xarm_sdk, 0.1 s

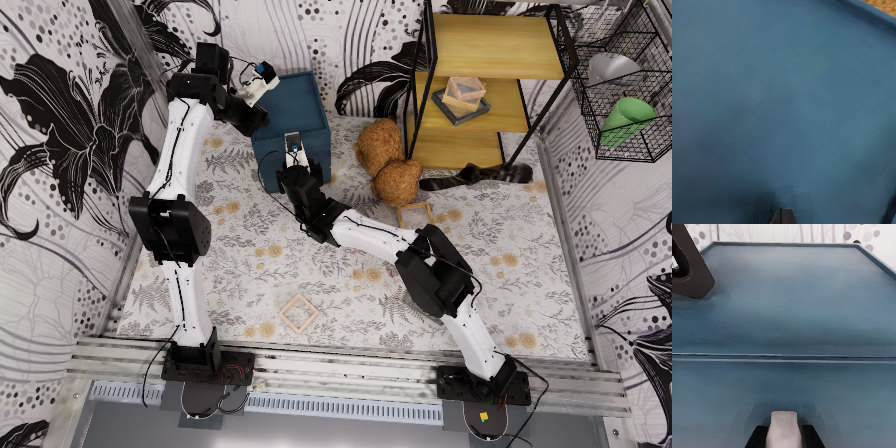R 469 149 183, 94 28 -19, 28 -96 1, 15. L 521 223 238, 45 -42 -79, -66 -75 1, 0. Camera -87 18 922, 45 3 -89, 6 -100 0
right.set_servo_cartesian([468.5, 149.4, 182.9, 178.2, -79.1, 18.3])
right.set_gripper_position(138)
left.set_servo_cartesian([520.7, 223.1, 238.3, 179.1, -38.0, -41.0])
left.set_gripper_position(0)

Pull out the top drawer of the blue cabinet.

right.set_servo_cartesian([427.3, 132.4, 189.5, 187.6, -80.6, 7.0])
right.set_gripper_position(0)
left.set_servo_cartesian([506.0, 227.8, 212.8, 177.5, -35.6, -39.8])
